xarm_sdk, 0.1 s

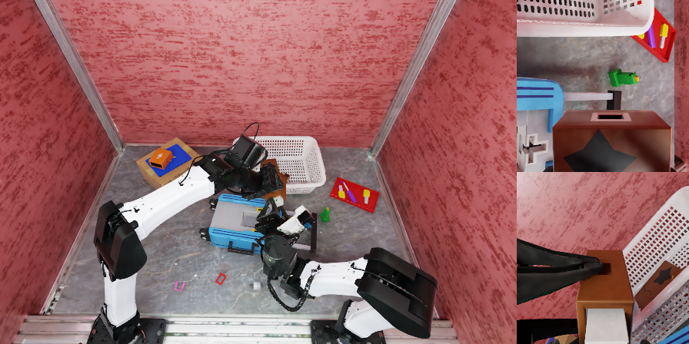R 293 -101 220, 100 -5 1, -2 -63 -78, 41. L 349 -93 229, 31 -61 -73, -5 -78 63, 57. Camera -135 -45 882, 64 -1 -77, 1 -100 1
right.set_servo_cartesian([293.0, -100.6, 219.8, -89.2, -39.0, -93.2])
right.set_gripper_position(382)
left.set_servo_cartesian([348.6, -92.8, 229.4, 139.5, -15.9, 9.3])
left.set_gripper_position(530)

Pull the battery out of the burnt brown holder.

right.set_servo_cartesian([296.0, -100.7, 218.7, -89.4, -38.7, -92.6])
right.set_gripper_position(388)
left.set_gripper_position(418)
